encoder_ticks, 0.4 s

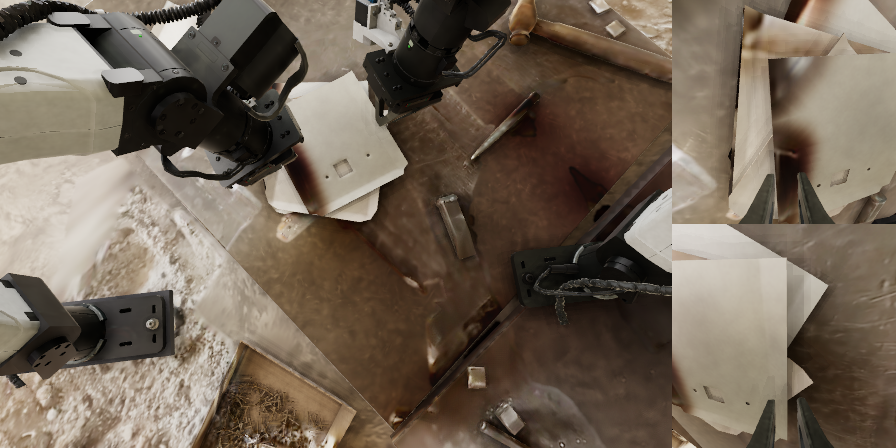R joints 37 103 64 -48 -17 17, 230 -89 42, -12 26 -96, 33 -90 -29, 16. L joints -53 92 52 -33 5 -74, 186 54 45, 11 -28 -96, 34 -89 30, 17. Camera -10 2 516, 21 -1 -98, -12 -99 -1
2467,3220,2780,1502,1860,2238,16,1448,3096,2639,1668,2101,1207,17

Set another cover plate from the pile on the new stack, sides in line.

2469,3226,2763,1536,1865,2245,16,1449,3110,2626,1692,2106,1213,16
